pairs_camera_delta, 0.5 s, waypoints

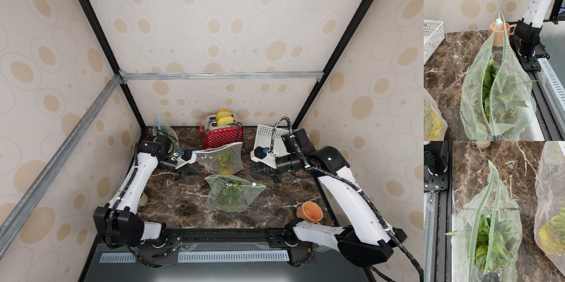R 163 118 610, -75 35 56, 13 -75 64, 0. L -56 130 653, 92 34 21, -13 76 -63, 0. Camera 886, 0 -64 -77

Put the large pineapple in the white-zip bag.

R: position x=+0 y=+14 z=-13 rotation rx=+0.2 ry=+3.8 rz=+0.2 | L: position x=+0 y=+0 z=-1 rotation rx=-0.2 ry=+0.0 rz=+0.0
